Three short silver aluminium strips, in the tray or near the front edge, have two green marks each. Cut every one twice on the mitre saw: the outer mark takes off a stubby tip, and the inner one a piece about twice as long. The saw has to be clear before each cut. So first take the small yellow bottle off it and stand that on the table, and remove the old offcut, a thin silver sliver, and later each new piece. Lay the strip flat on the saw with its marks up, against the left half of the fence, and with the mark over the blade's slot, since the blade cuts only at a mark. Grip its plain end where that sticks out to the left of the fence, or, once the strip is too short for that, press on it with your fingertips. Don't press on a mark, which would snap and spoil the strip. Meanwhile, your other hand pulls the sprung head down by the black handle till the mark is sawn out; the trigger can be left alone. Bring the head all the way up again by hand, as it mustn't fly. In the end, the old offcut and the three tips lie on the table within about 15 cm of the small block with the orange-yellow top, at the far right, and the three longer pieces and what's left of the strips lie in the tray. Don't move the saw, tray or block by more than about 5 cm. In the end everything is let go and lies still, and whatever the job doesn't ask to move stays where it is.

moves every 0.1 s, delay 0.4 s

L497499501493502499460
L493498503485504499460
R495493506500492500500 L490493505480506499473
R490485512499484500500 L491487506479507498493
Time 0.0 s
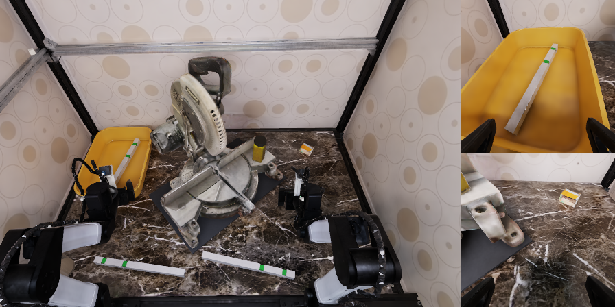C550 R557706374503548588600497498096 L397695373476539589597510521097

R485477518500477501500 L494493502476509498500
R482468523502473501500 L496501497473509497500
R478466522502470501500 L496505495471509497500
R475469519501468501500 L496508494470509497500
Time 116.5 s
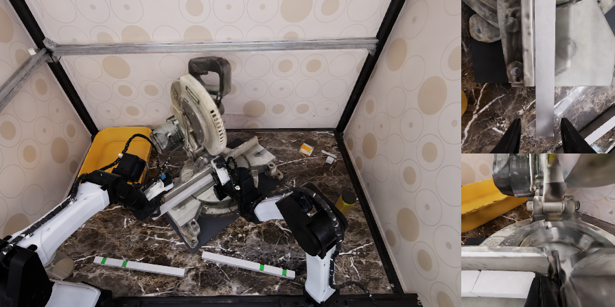C550 R481696380439534571576502564000 L439691343524595521565500424044

L500513495
L500510495
L500509494
L500509494
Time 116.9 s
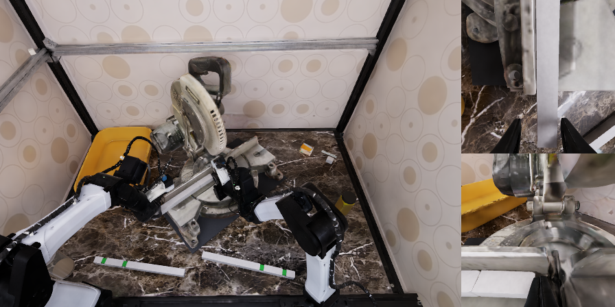C550 R481696380439534571576502564000 L439694344524595522565500424044

L500509493497500502500
L500508494
L500504496
L499500498
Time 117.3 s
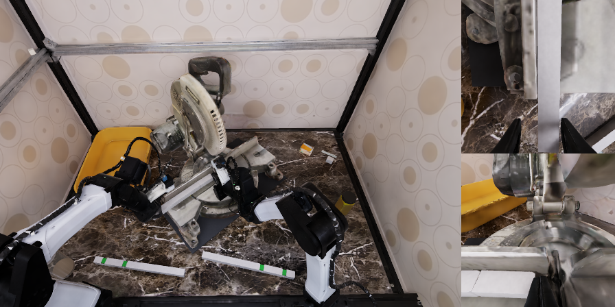C550 R481696380439534571576502564000 L440695344525594522565501424044

L499499499500500500460
L499499499500500500460
L499499499500500500478
L498499501501500501481
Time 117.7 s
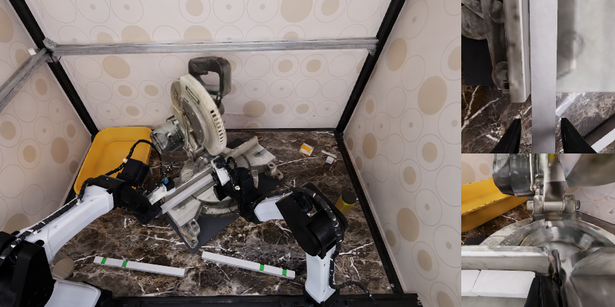C550 R481696379439534571576502564000 L440696343524595520565500424044

L498499501501500501481
L498498501501500501481
L498498501
hold
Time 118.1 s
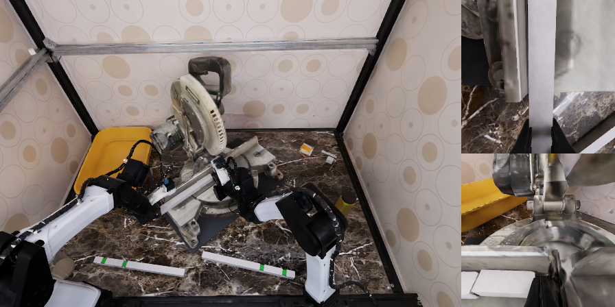C550 R481696379439534571576502564000 L440697342524595519565499424020

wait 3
L496485494
L494472488501500499490
L495472488
L495463488502500496490
L493460487502500496490
L493462487502501496490
L490461484502500495490
L487463480502500494490
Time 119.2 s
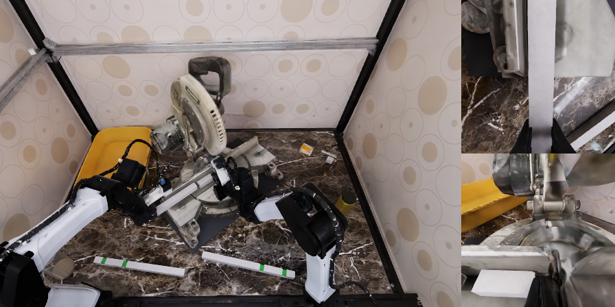C550 R481696379439534571576502564000 L438691339522595520565501424020

L483472484500493494490
L483479490500487494490
R491500493 L486488499499482494490
R482500485 L488493505499480495490
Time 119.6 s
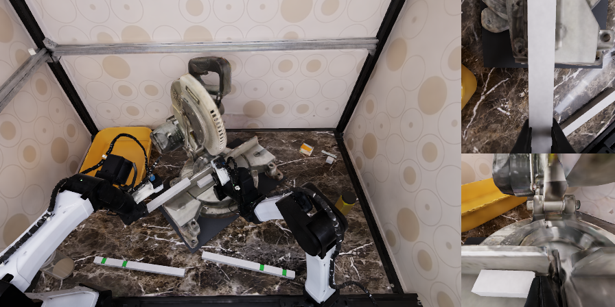C550 R481696379439534571576502564000 L433681336522594524567503426020

R475500479 L489494509499478495490
R473500477 L488495511500477496490
R477499479 L487495513501476497490
R479499482499504501500 L486496515501475497490
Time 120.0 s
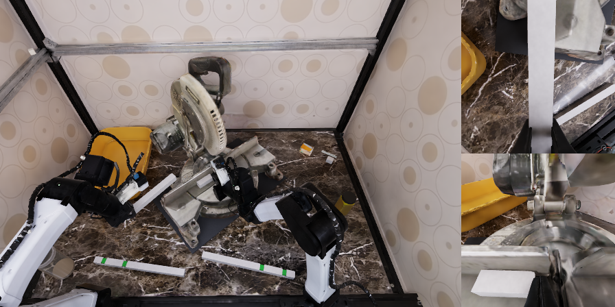C550 R480696379439534572577501564000 L426676333520594528576502436020

R482499484499504501500 L485497519502475497490
R483498486499504501500 L484498523502474497490
R491498494499504501500 L484499532502476498490
R497498501500504501500 L483500539502476498490
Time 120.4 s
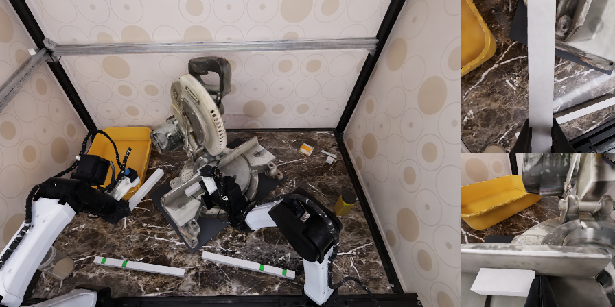C550 R470696370437535569574501567000 L422677335515594529589501454020

R513492498500504502500 L484500548504480498490
R525487491500503502500 L485501551505484498490
R531485487500502502500 L488499548505488498490
R537477490501502503500 L490499548505492498490
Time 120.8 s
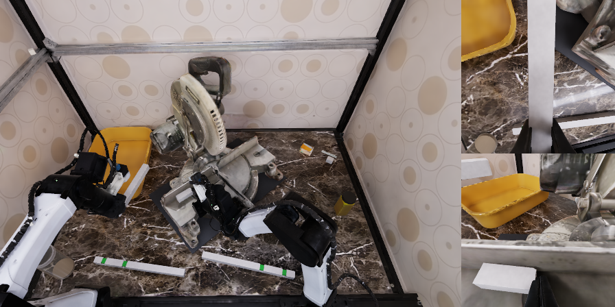C550 R465697364437536569575501567000 L417679340507595529597500476020

R539472497502503503500 L491500549505494498490
R542472500503503503500 L492501549505496498490
R541473501503502503500 L492502549505496498490
R541476502502500502500 L493502548505497498490
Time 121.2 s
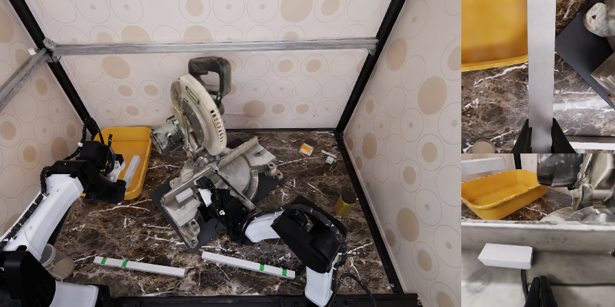C550 R471697360439537570575501566000 L412682352502596528600500491020

R541478503502500501500 L492502549505497499490
R527484501 L495500537504498499490
R526485499 L495501536504498498490
R530486499501498499500 L494502537503498498490
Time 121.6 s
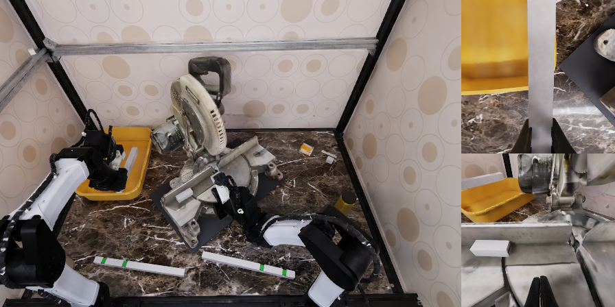C550 R484690360441534574579502562000 L408685364501596528600500495020

R538483499 L492503544503497498490
R529483499 L494503534502498498490
R526485499502498500500 L495505532502498498490
R529489501 L494506534502498498490
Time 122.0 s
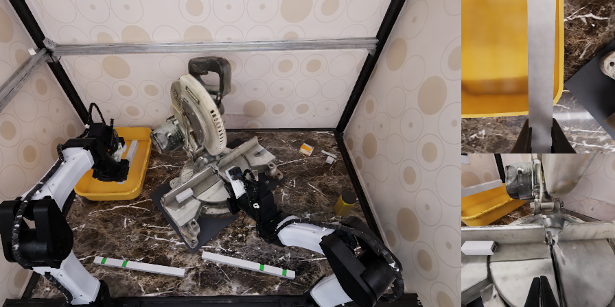C550 R495685362442533575580503560000 L406687375500596529600501497020

R536488503501499500500 L492507542502498498490
R541484508 L492515540501498498490
R536482509502499501500 L493520534
R534483511 L495523530499498498490
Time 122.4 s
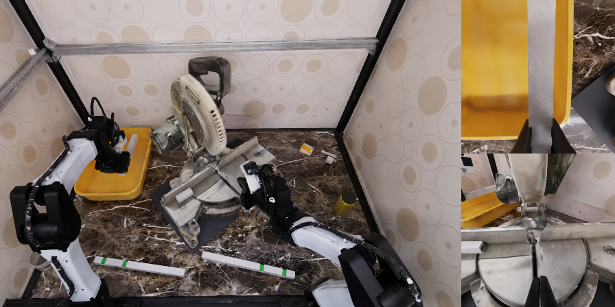C550 R505680364444532576581502559000 L404689385499595530600501499020

R531479517503498500500 L496526526
R530474522505498501500 L497530523
R529476525505498501500 L497533519
R529482527504498500500 L497535516503498498490
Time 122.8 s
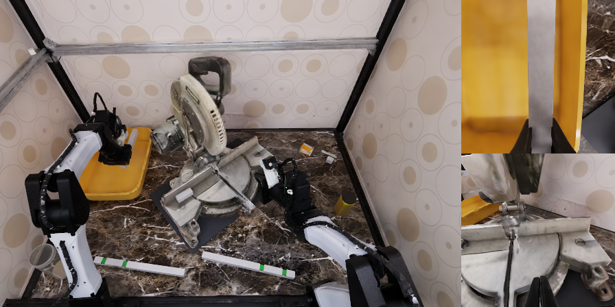C550 R520679368447533579584504554000 L401694396499595530600501501020

R528483528503498500500 L498539512502498498490
R525482527504498500500 L499539508
R517483520504498500500 L499530509
R514485516504498500540 L499522509503499498490
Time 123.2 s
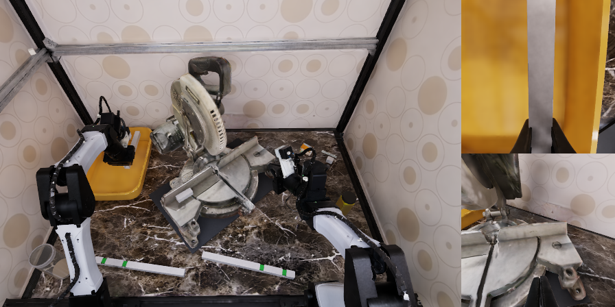C550 R532675375450531581585504552000 L400702401499596529600501501020

R513486515503498500540 L499515509503499498490
R515486516503499500540 L499514508503499498490
R514486514503500500523 L500513506
R511487511503499500514 L500515504
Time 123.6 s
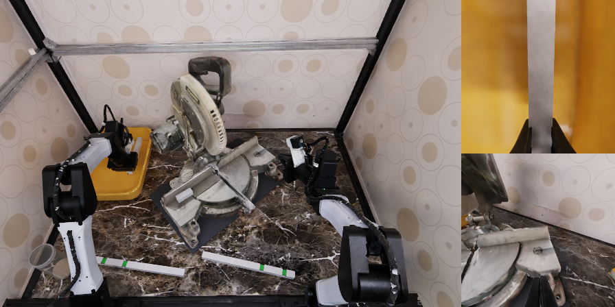C550 R540673383451530582586504551008 L400711401499596528600501502020

R509488509503499500500 L500514504
R509488509 L500513504
R509489509 L500513504
R509488509 L500514503
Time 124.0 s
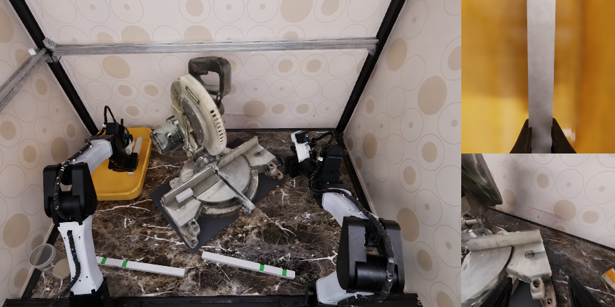C550 R544672388451529582587504550060 L400713402499595530600501502020

R509488509 L500515502
R507489506 L500514502
R504490504 L500513502
R503491503 L500512503
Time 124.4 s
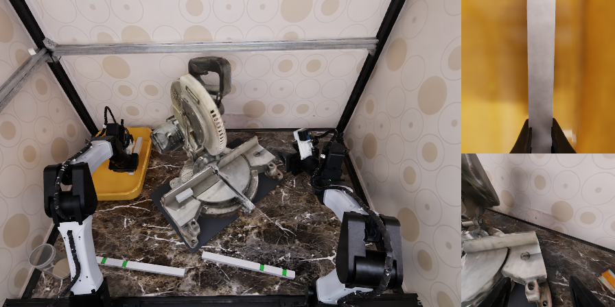C550 R546671390451529583587504550061 L400714403499595531600501502020

R503491503 L500511503
R503491503 L500511502
R503491503 L500509502
R502491502 L501505501
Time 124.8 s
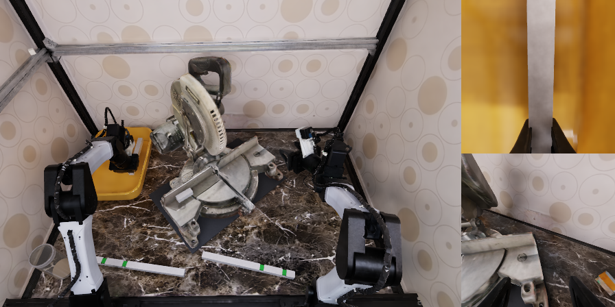C550 R547671391451528583587504550061 L400715402499595531600501502020

R501495501 L502502501
L503500501
L502500500
hold
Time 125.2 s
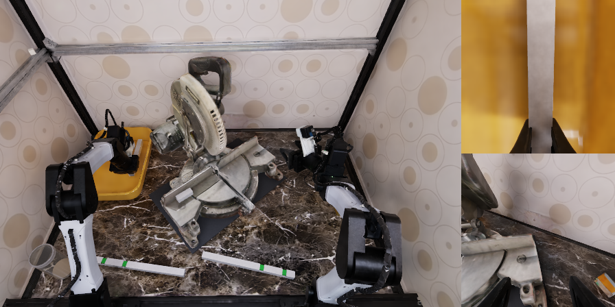C550 R548669392451527583586503550061 L399717403498595530600501503020

hold
hold
hold
hold
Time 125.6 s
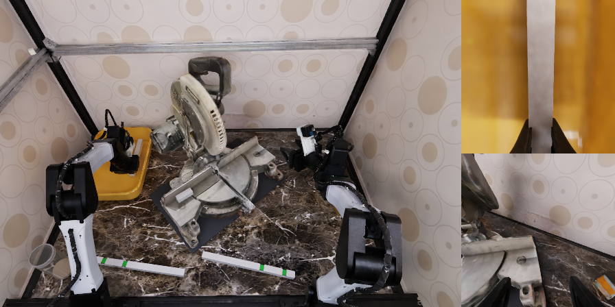C550 R548669392450527582586503551061 L400718403499595531600500503020

L500499500499500501515
L500499500499500501515
L500499500499500501513
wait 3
L500483500
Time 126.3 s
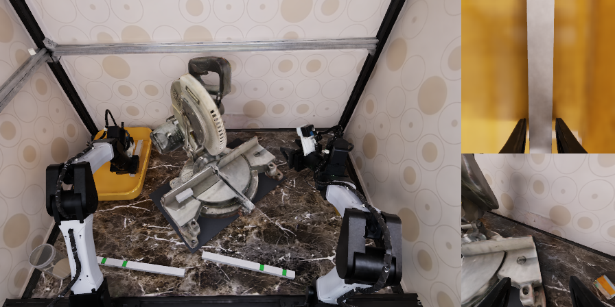C550 R548669392450527582586503551061 L400718403500595531600499503033

L500468499
L500449499
L499436497
L505432485500498500500
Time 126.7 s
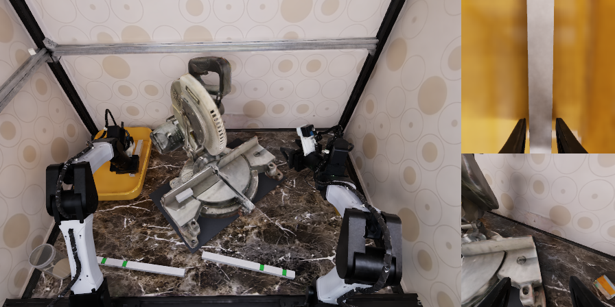C550 R548669392450527582586503551061 L400717403500595530600499503034

L510433474500496500500
L517448460500493500500
L523459457501491500500
L524471456501490501500
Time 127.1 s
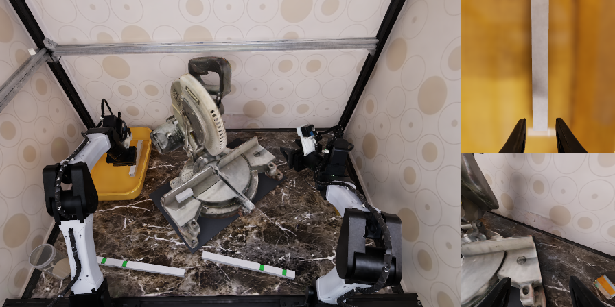C550 R548669392450527582586503551061 L399705405500595531600499503034

L522479458501489501500
L519482460502488501500
L517482461503488501500
L520479464505487501540
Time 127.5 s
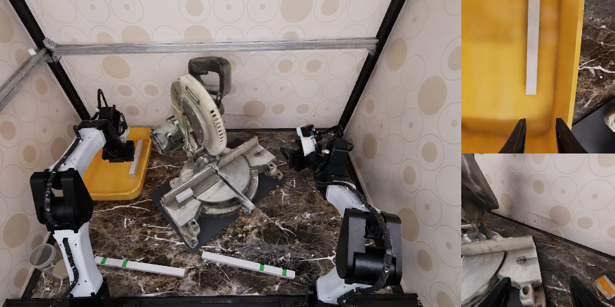C550 R548669392450527582586503551061 L405691396498595531600499509034

L522478466505487501540
L523480467505487501529
L524483467504486501510
L524486466503485501505
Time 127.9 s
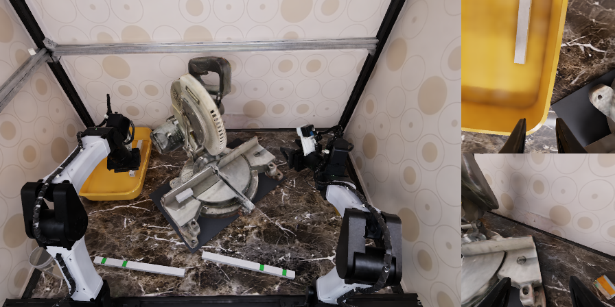C550 R548669392450527582586503551061 L413688384495596528598500517043

L524487467503485502500
L526488469502484502500
L526489470502484502500
L526489472502484502500
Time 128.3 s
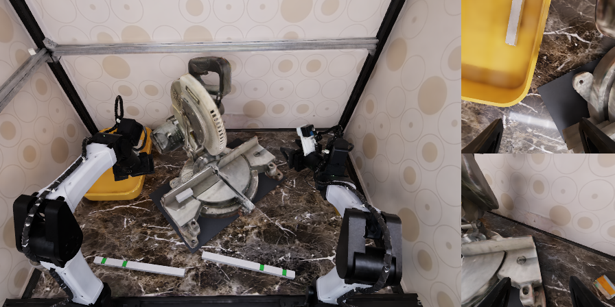C550 R548669392450527582586503551061 L423683375492595531596499526082

L527487475503483502500
L528485479504483501500
L528487482504483502500
L529494483502483503500
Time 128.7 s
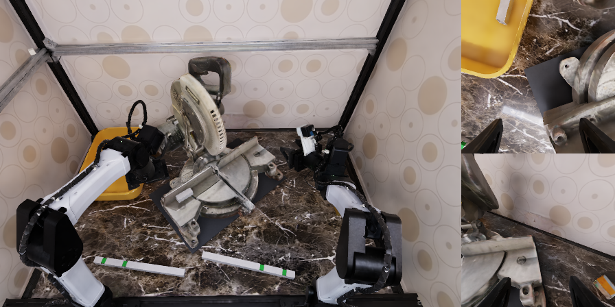C550 R548669392450527582586503551061 L435681367488594531593500536082

L528499483501484504500
L525499483501485503500
L513498487501487503500
L508499490501489504500
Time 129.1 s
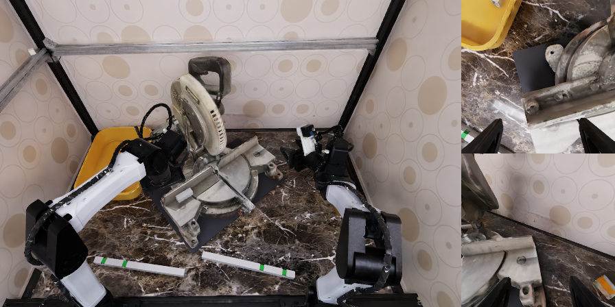C550 R548669392450527582586503551061 L448677361486594532588498547082

L507500493501490504500
L507502494501492504500
L507503493501494504500
L504502494501495504500
